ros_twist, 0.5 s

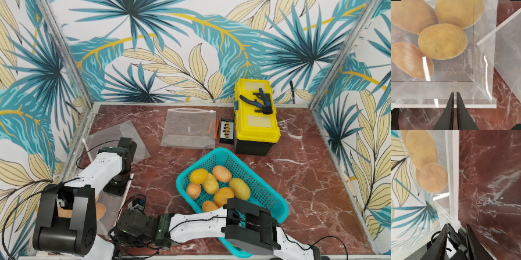R 99 313 44, 10 78 -61, -9 -61 -79, 29. L 250 336 68, 4 33 -94, 99 -13 -1, 4. Camera -118 68 875, 63 -3 -78, -1 -100 3

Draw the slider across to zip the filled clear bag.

right_twist: {linear: {x: -0.003, y: -0.001, z: 0.002}, angular: {x: -0.01, y: 0.01, z: 0.01}}
right_gripper: {position: 0.004}
left_twist: {linear: {x: 0.000, y: 0.001, z: 0.000}, angular: {x: 0.00, y: 0.00, z: 0.00}}
left_gripper: {position: 0.000}
